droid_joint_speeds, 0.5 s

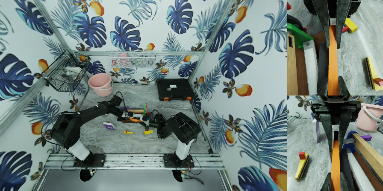R joints 29 107 22 69 -43 -19, 263 -24 80, 26 94 -20, 96 -24 13, 14. L joints -20 101 64 -35 39 75, 279 48 89, -8 -66 -74, -96 25 -11, 17. Camera -56 -61 808, 63 0 -78, 0 -100 0

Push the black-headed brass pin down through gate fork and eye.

[0.00, 0.00, 0.00, 0.00, 0.00, 0.00, 1.00, 0.00, 0.00, 0.00, 0.01, 0.00, 0.00, 0.93]
